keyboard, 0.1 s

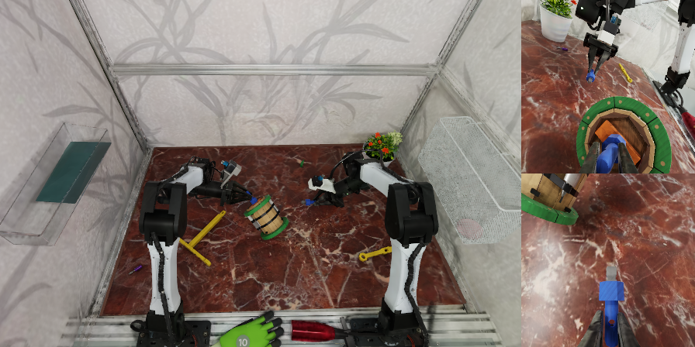R 209 826 540, -71 71 -3, -2 1 100, 12. L -37 760 521, 98 17 -9, -1 -42 -91, 16. Camera 885, 0 78 63, 100 -1 0

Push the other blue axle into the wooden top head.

R> x12 L> d1 s1 j1 x16
